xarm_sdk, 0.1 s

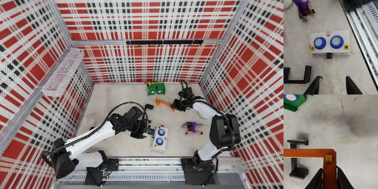R 381 -198 109, 37 36 -86, -13 -89 -43, 21. L 145 26 188, 2 -62 -79, -92 29 -26, 45. Camera -122 51 885, 63 0 -77, 0 -100 0
right.set_servo_cartesian([381.0, -197.9, 109.2, -153.2, -16.3, -16.2])
right.set_gripper_position(187)
left.set_servo_cartesian([145.2, 26.5, 187.6, -162.0, -34.2, -117.9])
left.set_gripper_position(395)

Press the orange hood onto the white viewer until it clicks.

right.set_servo_cartesian([332.7, -126.7, 156.4, -138.9, -3.3, -14.0])
right.set_gripper_position(71)
left.set_servo_cartesian([157.3, 41.5, 215.2, -161.1, -51.1, -104.7])
left.set_gripper_position(390)
